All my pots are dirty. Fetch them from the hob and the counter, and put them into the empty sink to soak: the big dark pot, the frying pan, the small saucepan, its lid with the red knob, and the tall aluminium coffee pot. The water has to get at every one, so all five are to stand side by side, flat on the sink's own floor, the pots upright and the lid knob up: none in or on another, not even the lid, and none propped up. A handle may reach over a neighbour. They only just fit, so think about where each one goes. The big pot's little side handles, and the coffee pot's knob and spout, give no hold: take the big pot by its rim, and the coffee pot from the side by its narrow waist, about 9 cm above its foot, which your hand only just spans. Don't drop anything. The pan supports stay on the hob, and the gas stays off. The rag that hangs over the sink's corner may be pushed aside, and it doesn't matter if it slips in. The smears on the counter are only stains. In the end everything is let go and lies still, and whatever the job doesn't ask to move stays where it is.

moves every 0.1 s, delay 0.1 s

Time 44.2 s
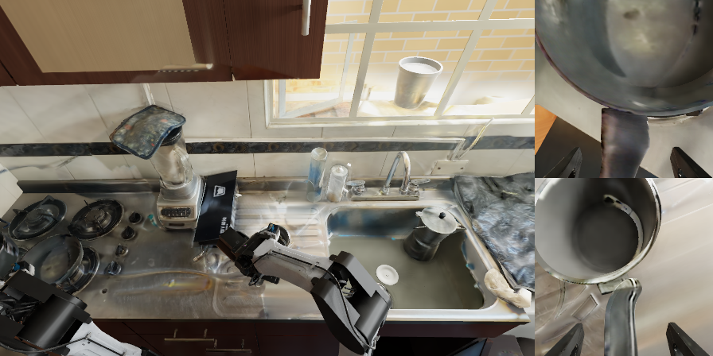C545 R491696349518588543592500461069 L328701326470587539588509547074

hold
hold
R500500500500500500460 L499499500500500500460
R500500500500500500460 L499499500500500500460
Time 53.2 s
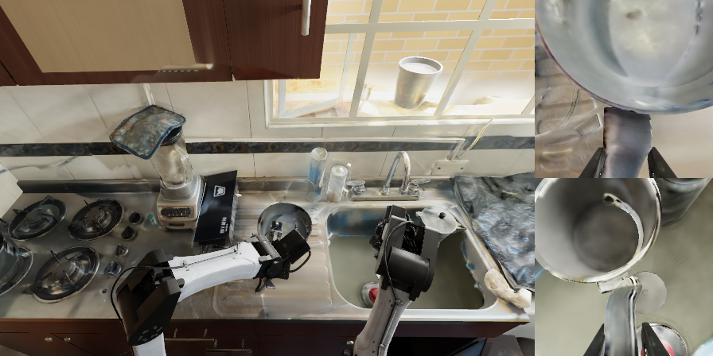C545 R597725378532590531569501428028 L494694351497587549598511486037

hold
hold
R501509500 L501509499
R500519502500500499490 L502519500
R500526502 L502526500
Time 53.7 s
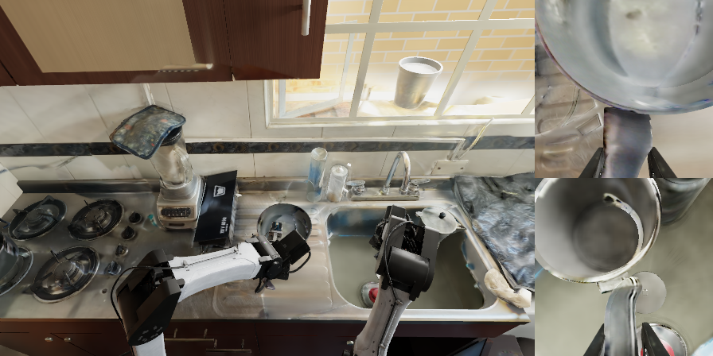C545 R597726378532590531569500428028 L493696350496587549598512486037

R500526503 L505526502
R502517505 L507521503
R503509509504499498490 L508516504502500497490
R504505510504499497490 L508513505502500496490
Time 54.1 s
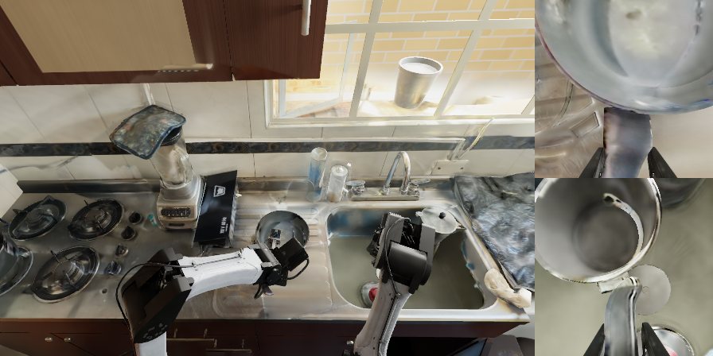C545 R597735376531591528569499428028 L492703349495588548598513485037

R503505508504499498490 L507513504502499497490
R502506506503500498490 L506511504
R501507505 L505511503
R501507505 L504511503
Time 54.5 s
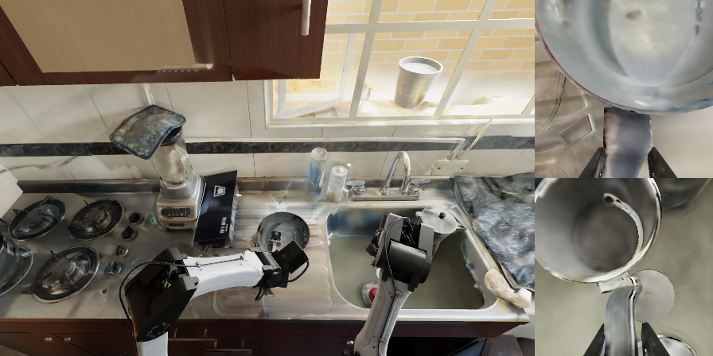C545 R597737377532590529569499428028 L493706350496587549598512486037

R501507505 L504512503
R500506505 L503512503
R500503505 L503509503
R500501505 L503506503
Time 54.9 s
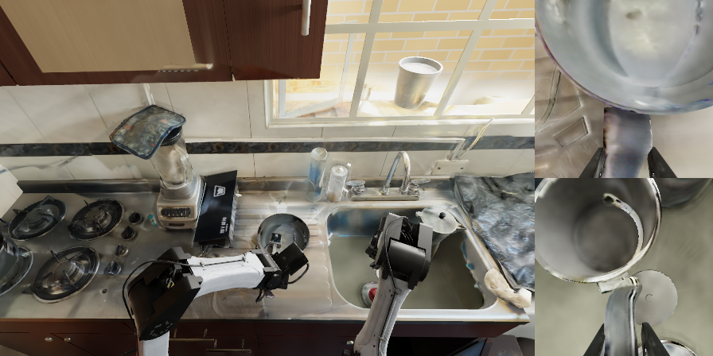C545 R597740377532590529569499428028 L493708350496587549598512486037

R500499505502499499523 L504503503501500498524
R500499505502499499523 L504503503501500499524
R500499504501499499520 L502504502500500499522
R497501500 L499507496496501501500
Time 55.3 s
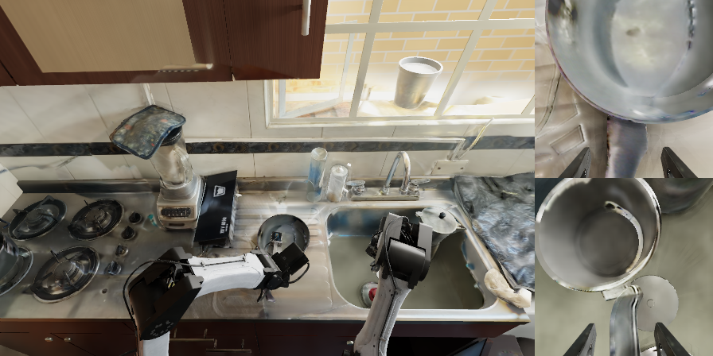C545 R598739379534588532569500427050 L495707352498585553599510488060

R496503498 L497509493495501502500
R496503498 L497509492495502502500
R497503498 L497508493495501502500
R498503497 L497506494496501502500
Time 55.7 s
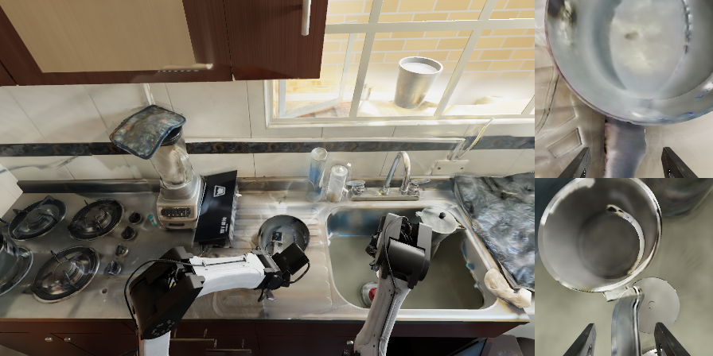C545 R598739379534588532569500428050 L495708352498585552599510487060

R498503497 L497504495496501502500
R498503497 L498502497
R498502498
R499501499
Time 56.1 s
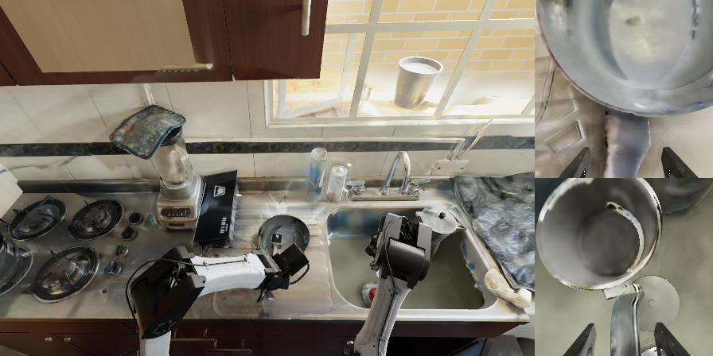C545 R598739378534589531569499428050 L494709350497587549598511486060

L502498501
L502498501
L502498501
L502498502
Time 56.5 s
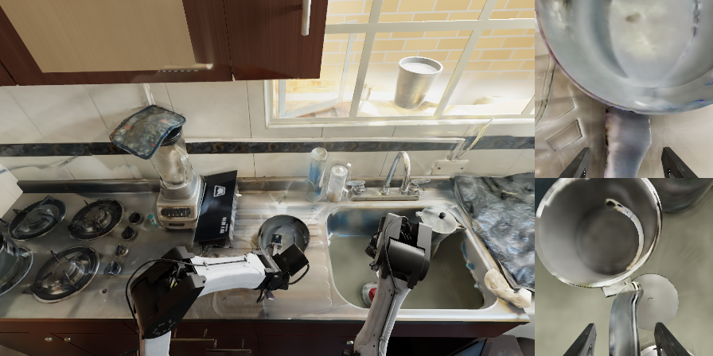C545 R598739378534589531569499428050 L494709350497587549598511486060

L501498502
L501498502
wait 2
R500489501 L501488500
R500479501 L501477501
R498460501 L498460501
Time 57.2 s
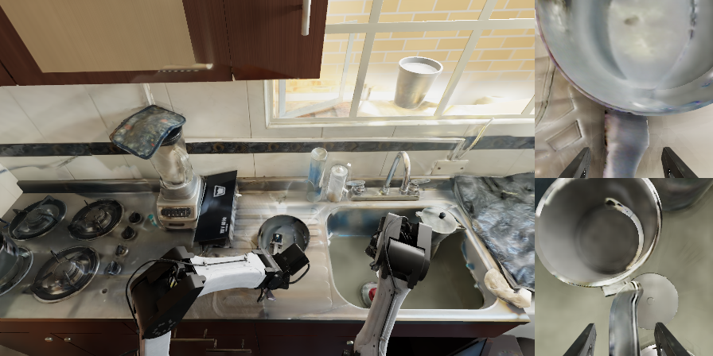C545 R597740377533590529569498428050 L495708350497587549598511486060

R497441502 L494448501
R481426501505496500500 L474440503501497500500
R466423497506493500500 L455439507501495501500
R444436486504489502500 L430448511500492503500
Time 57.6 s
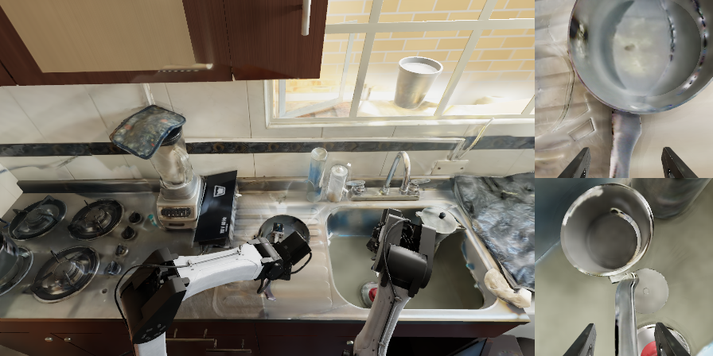C545 R594722379533588533572500430050 L492692353498586550599510488060

R430452476501487503500 L419456513500491504500
R423464469499487504505 L414465511499491505500
R423468468500488504505 L413474508498492505500
R424469468501489504509 L412481505497493505500
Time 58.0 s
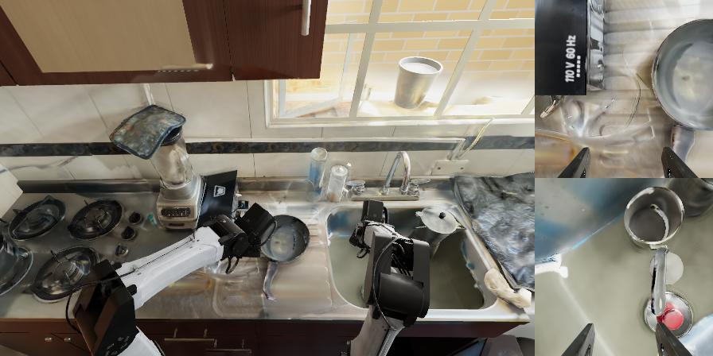C545 R569708373524589540583502445054 L466677360490585552599511502060

R426471467501489503506 L414483505497494505500
R427476464501490503509 L415485503498494504500
R429481461500491502506 L418487503498495503500
R432484458500493501510 L418490501498495503500
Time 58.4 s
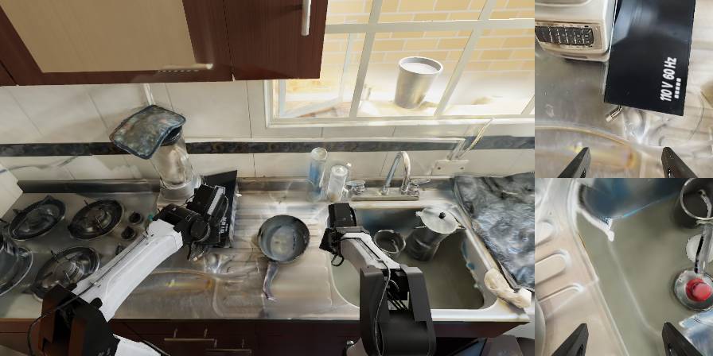C545 R541699365513588545592506462065 L436670365479585549598515515060

R435485458501494501507 L419492501498496502500
R439485457501495500507 L421493500499496502500
R443485457502496500500 L422491501501497502500
R451487460502497500500 L423488503503498501500
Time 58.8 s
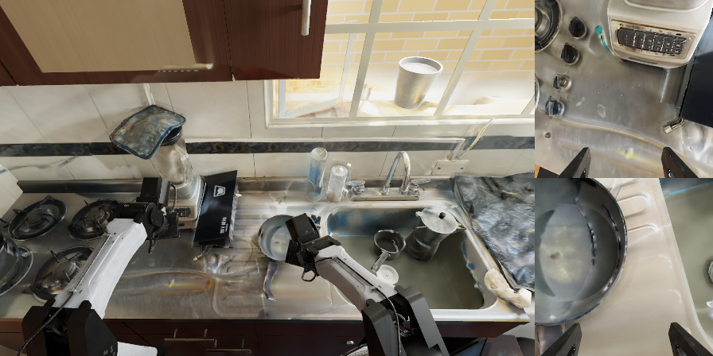C545 R515695352503589546597508479075 L407669364471586542594518527060

R457485466503499501500 L423484507505498502500
R467483475504501501500 L422484509506499502500
R472482482505502502500 L422487509505499503500
R482486488505503501500 L420489507505499503500
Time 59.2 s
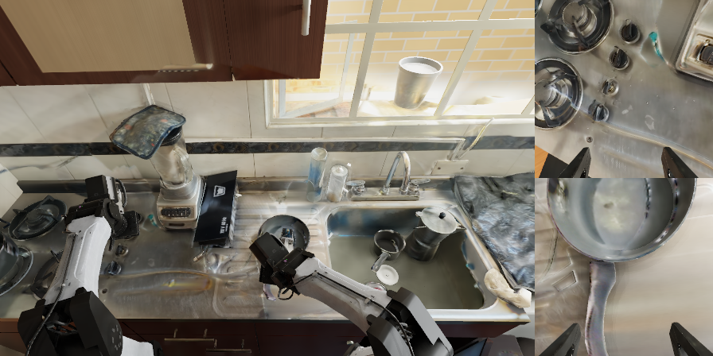C545 R498692341497589546599509488075 L378667363466585539591520537060

R489490491504504500500 L419489506506499504500
R497493497504504499500 L418489504507499504495
R502493501503505499500 L418490503508499505495
R506493503503505499500 L417490501508499506500
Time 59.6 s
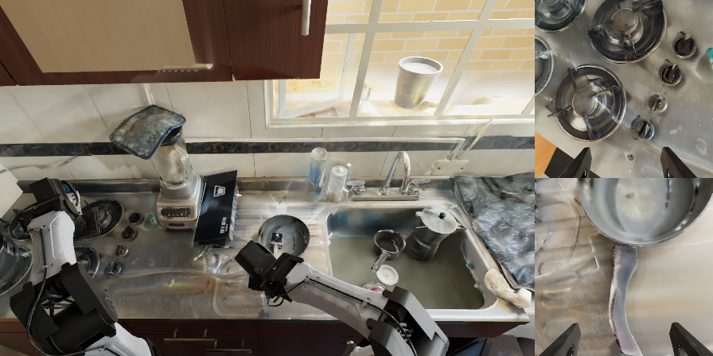C545 R494691338497588547599510489075 L350666361461584537587521544056

R506493504503504499500 L417491500509499506500
R506494504503504499500 L417492499509499507500
R505494504504503499500 L417493497509499507500
R504495503503503500500 L424493498509499507500
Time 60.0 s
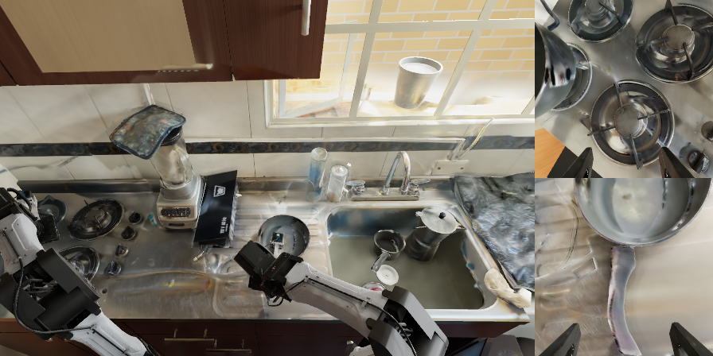C545 R495691339499588548599509487075 L323667358455581538583522551056

R503495502503502500500 L430493498508500507500
R502496501 L442493499507500506500
R501497501 L451493501507501506500
R500497500 L465494502506501504500
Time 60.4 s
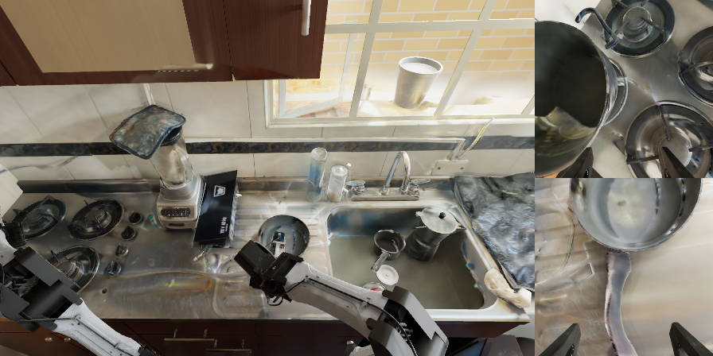C545 R495690339500587550599508485075 L302667355450577539580524555056

L474495502505501503500
L485495502504502502500
L492496503503502501500
L497498502503502500500
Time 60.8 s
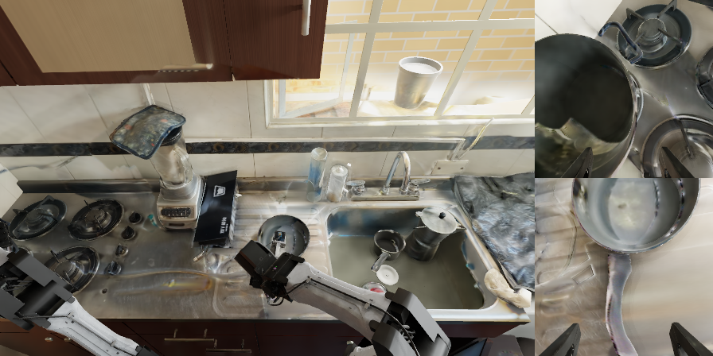C545 R495689339500586550598509485075 L296666355448575541579525556056

L497498502503502500500
L498500502503501500500
L498499502503501500500
L497499501
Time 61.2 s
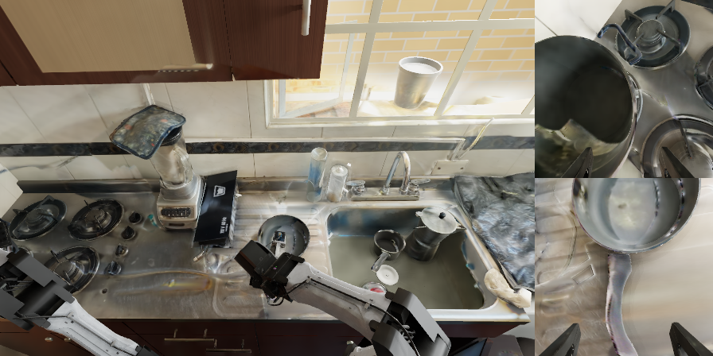C545 R495689339500586550598509485075 L296666355448575542580524555056

L497499501
L497500502
L498499502
L499499502
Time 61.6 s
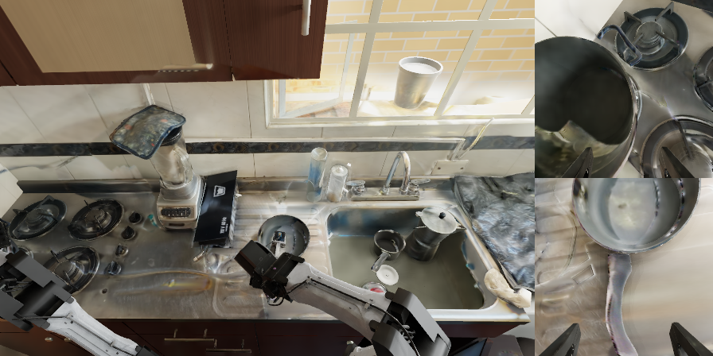C545 R495689339500586550598509485075 L295666355449574543580523555056

hold
hold
hold
hold
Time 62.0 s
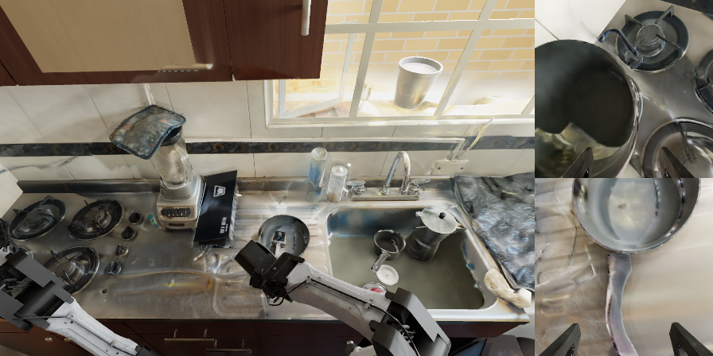C545 R495689339500586550598509485075 L295665356448573544580524555056

hold
R498510504 L503508499
R497519508 L505514498
R495532515 L505523498
R494543521499499500500 L504519499
R494542523 L494510506502500505500
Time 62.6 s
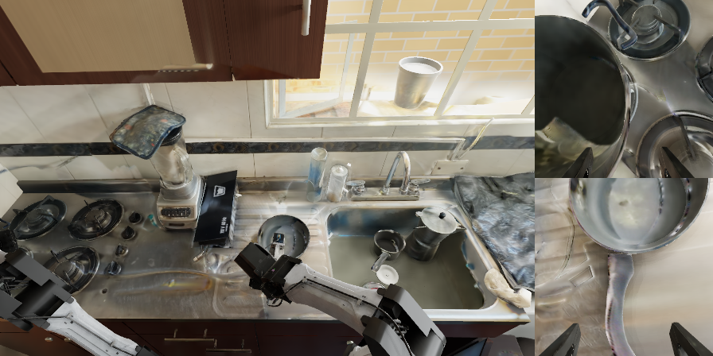C545 R495697342501587550599508485075 L296678355452577542581521554056

R493536523 L487506511503500506500
R491526521501497503500 L487510513502500504500
R492522519501497503500 L485516513
R493520515500498502500 L487517512
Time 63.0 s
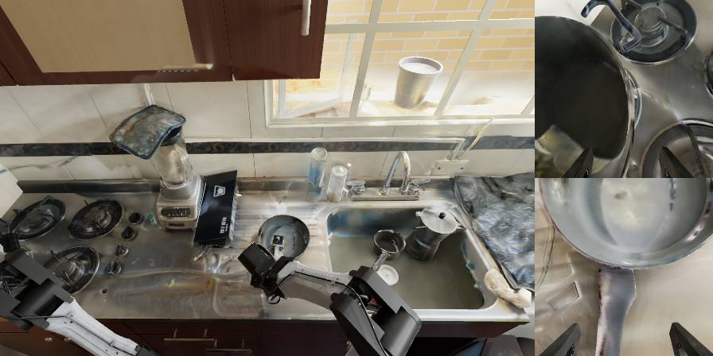C545 R495706347501587550599508485075 L292680357448573544580524555056

R495520513 L489514512
R496515509 L494510508
R498511505 L498508505
R498507502 L501506503
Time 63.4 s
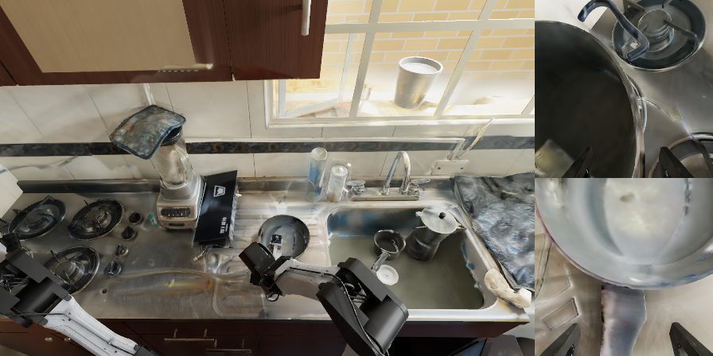C545 R494710350499586551598509485075 L289683359447572545580525555056

R499507501 L502505502
R500508500 L502505502
R501508500 L502505502
R501507500 L502505502
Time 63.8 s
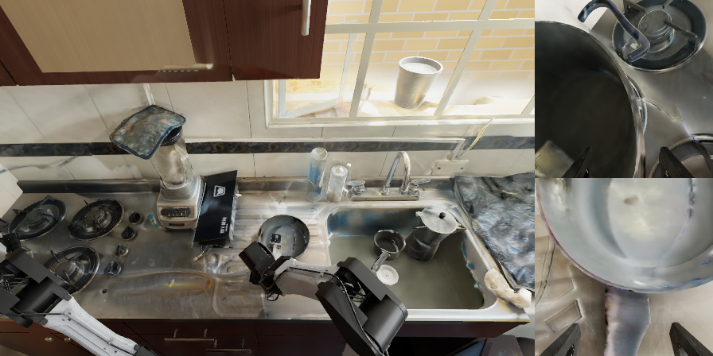C545 R493710351499586551599510486075 L289683360447572545580525555056

R501505499 L503505501
R500502500 L503504500
L503504500
L503504500
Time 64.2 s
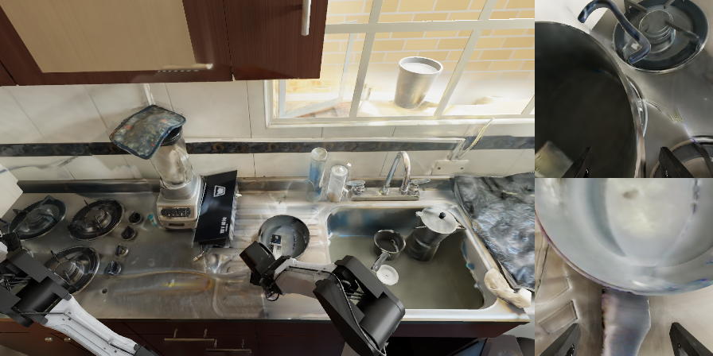C545 R493711351499587549599509486075 L288683360446572544579525556056

L503504500
L503504500
L503504500
L503504500
L503503500
L503503500
L503503500
L502503500
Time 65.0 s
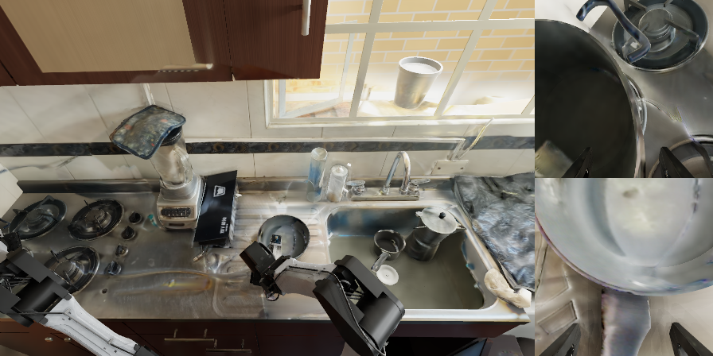C545 R493711351499587549599509486075 L289683360447573544579525556056

L501502500
L501502500
L501502500
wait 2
L502501501500500499492
L504502502500500499492
R500500500500500500460 L503501502500500499460
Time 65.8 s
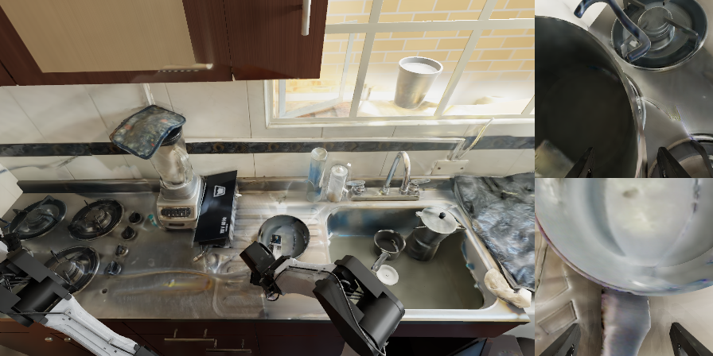C545 R493711351499587549599509486075 L289684360448573543579524556049

R500500500500500500460 L502500502500500500460
R500500500500500500460 L502500502500501500469
R500500500500500500463 L495496495500498502489
R500500500500500500464 L493494495501499503491
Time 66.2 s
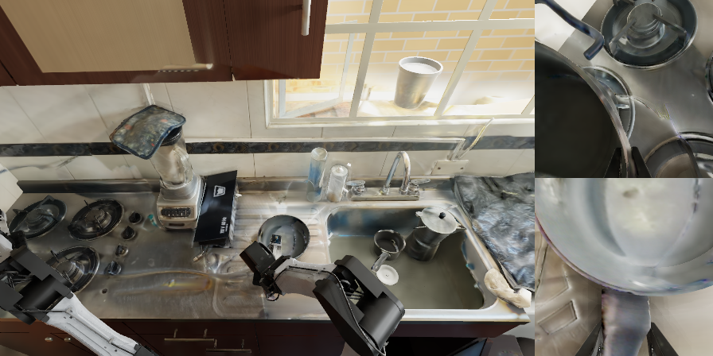C545 R493711351499587549599509486037 L292685362450575544581522554010

R500500500500500500464 L493495495501499503491
L494494495501499503491
R500491500 L494486495
R500482500 L494477495
R500469500 L494463495
R500457500 L494451496
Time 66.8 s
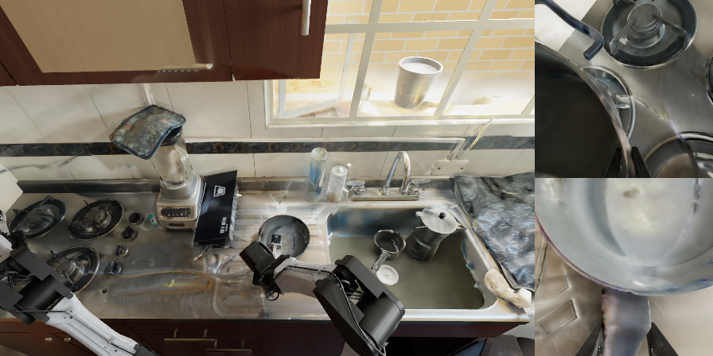C545 R494710350500588547599508486037 L292684362450575543581522554009

R499460502503500502490 L495457498501500503492
R498467506505500502490 L495466502501501506493
R498476508506501502490 L492466505502501509493
R498481508506501502490 L490466505502501510493
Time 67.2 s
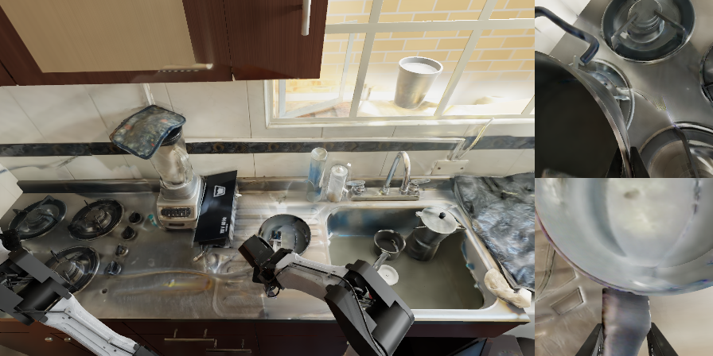C545 R494705348501590544599506487037 L293681360455579541581518556008

R496480510507501503490 L490466505502501510493
R494480511508501504490 L490466506502501511493
R494480511508501504490 L489467506503501511493
R496484510507501503490 L489468506503501512493
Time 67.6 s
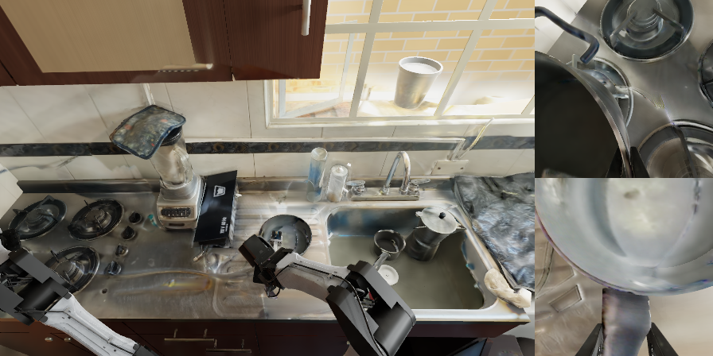C545 R494703348499589545599508487037 L293681360456580541582517555008

R498490508505501501490 L488468506503501511493
R500496506503501500490 L488469505503501512493
R500499504 L488471504503501511493
R500500502 L489478503502501510493
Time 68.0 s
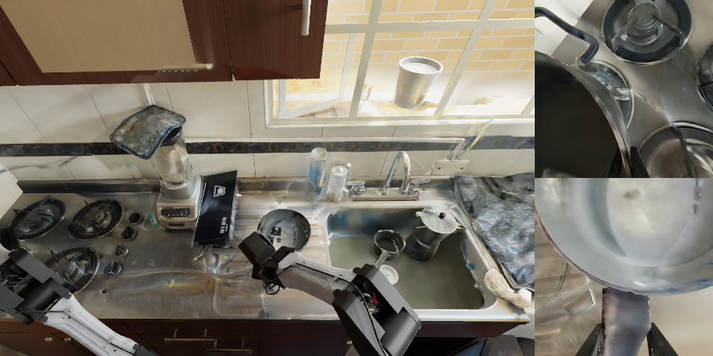C545 R493700350498587548599510487037 L292678360454578542581518555008

L492481502502500508493
L494482501501500507493
L495484501501500506493
L498486500501500504493
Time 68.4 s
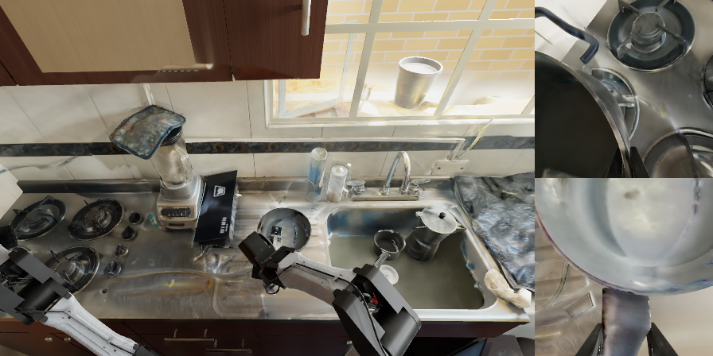C545 R493700350498587549599510486037 L290677361451576543581521555008

L500488500501500503493
L501489500
L501492500
L501497500
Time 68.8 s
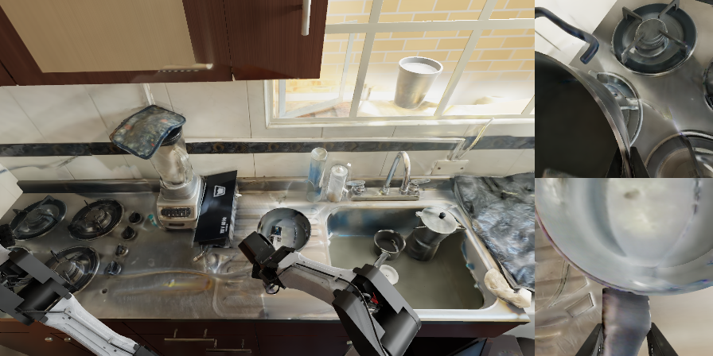C545 R493700350498587549599510486037 L290673361448574543580523555008

L501503500
L501507500
L501508500
L501508500
L501507500
L501507500
L501507500
L501507500
L501507500
R502492500 L502501500
R504484501 L502496500
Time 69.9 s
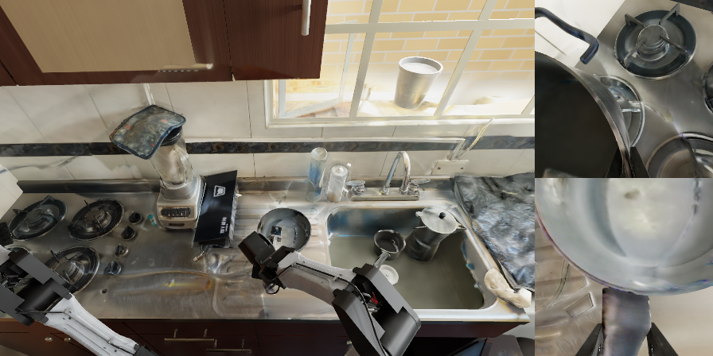C545 R493700351498587549599510486037 L290672361448573544580524555008

R517477502 L513486500499504498493
R530473503500498500490 L523475499499507498493
R551476502 L541461499500513499493
R561482501498496499490 L557444497501518499493
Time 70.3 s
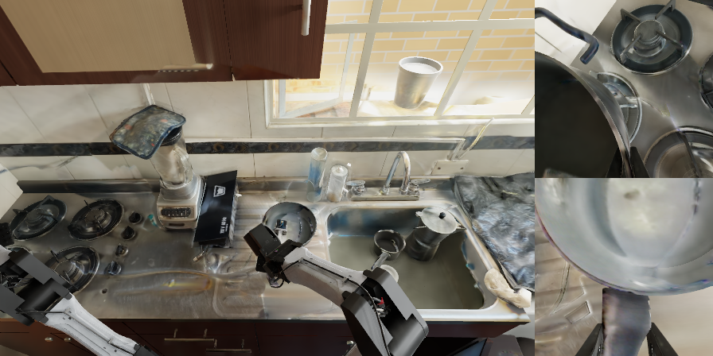C545 R501692355500585552598511483037 L294672360452576544583523552008

R569495498497494499490 L573436494501523501493
R570507495494492498490 L581439493502526501493
R567515493494491499490 L586458489501528500493
R561517495496489501490 L588479487499528497493
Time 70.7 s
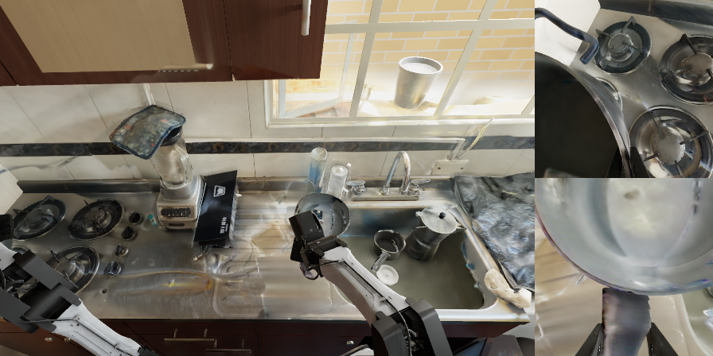C545 R529690357506586550597508476037 L315650357458573554590527534008

R555521496498489503490 L590497485498529494493
R552523500501488504490 L590506485497529493493
R544524505504487504490 L590507484498530493493
R539527509505486505490 L590504484500530495493
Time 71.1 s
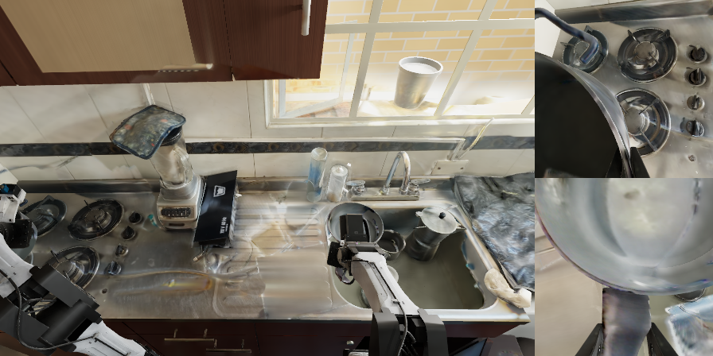C545 R554698355508589545596505472037 L340648350474576559596526509008

R525531513506484505490 L591501484501530496493
R514531516506482505490 L592502484502530495493
R497534519507480505490 L592504484502531494493
R487537521508479506490 L593507484501531492493
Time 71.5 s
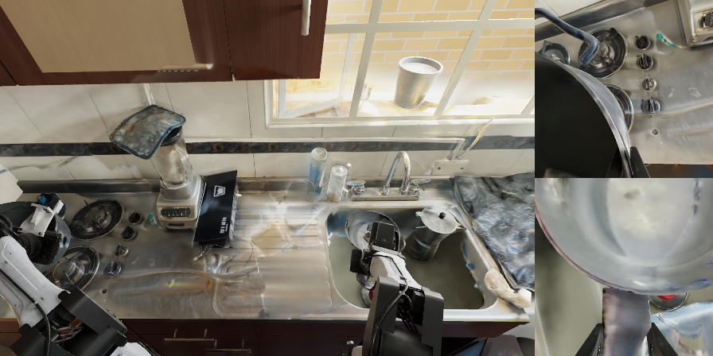C545 R567710355506590542597504477037 L365647342486577562594530484008

R482537518509482506490 L594509484501531491493
R482534514509486506490 L595508484500532489493
R484524512509490506490 L596505484500532488493
R486515512510492505490 L597503484500533487493
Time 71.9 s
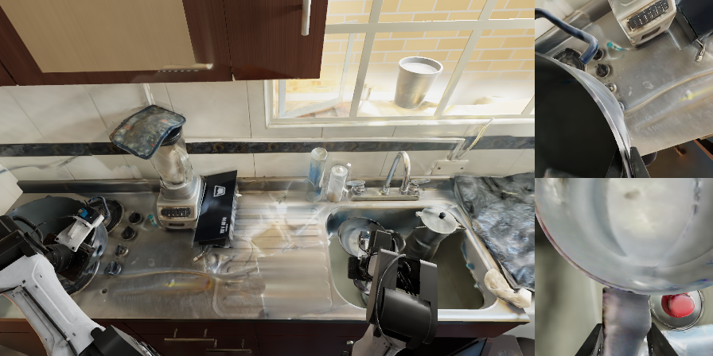C545 R565723357501591542599505487037 L391648335502579562584532457008

R486505512510493506490 L597500484499533487493
R485500509509493506490 L598497483498533486493
R485498507507493507490 L591493485496531485493
R483498504506493507490 L583492486494528485493
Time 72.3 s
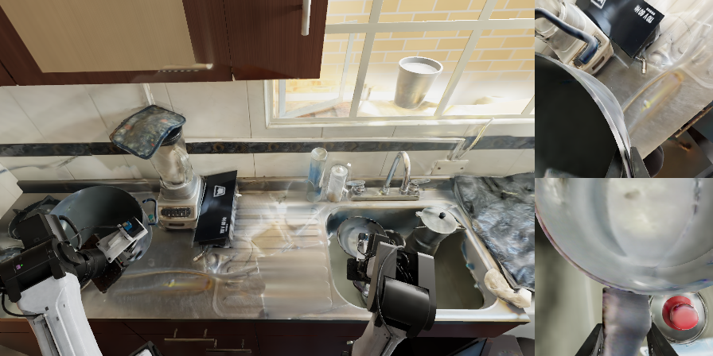C545 R566725360503589546599503488037 L419645331522578559561536430008

R483500502504493508490 L572488489491525486493
R483500501504494508490 L565482491491522488493
R484500501503494507490 L563475497491524490493
R486500501503495506490 L565472502491526492493
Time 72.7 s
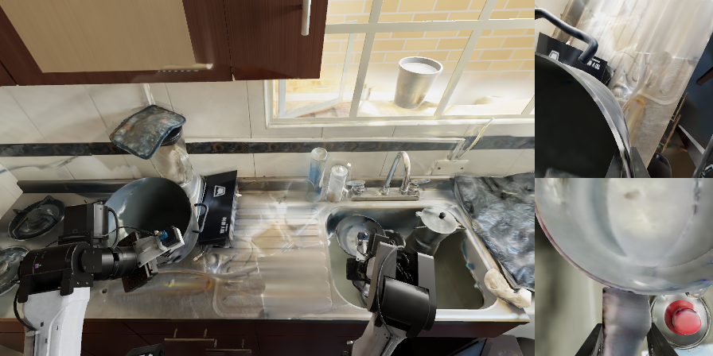C545 R564725360499588547599506491037 L440640327543578546536532412008

R490499502502496505490 L568481509490528494493
R493498502502498504490 L571492514489530496493
R496498502 L568513523489530497493
R498499501 L567526532491529498493
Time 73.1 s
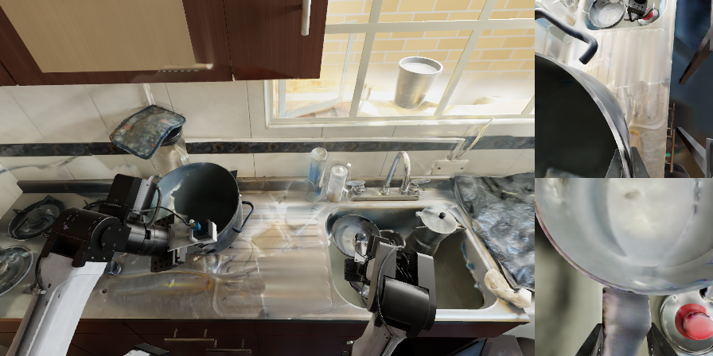C545 R562725360494587549599510494037 L462635329555580525502528404008

L561541539493528498493
L557547541495527497493
L553551540496526495493
L551555537496525494493
